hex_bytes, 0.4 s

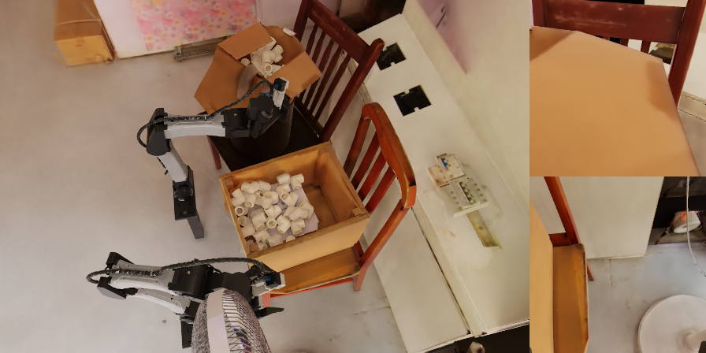R 32 1040 256, 84 53 11, 13 0 -99, 93. L 81 966 887, 58 12 81, 81 1 -58, 4. Camera 1348, 0 86 51, 100 0 0

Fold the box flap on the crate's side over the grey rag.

800800800800800800000AB375C7CA7EE73A827F58
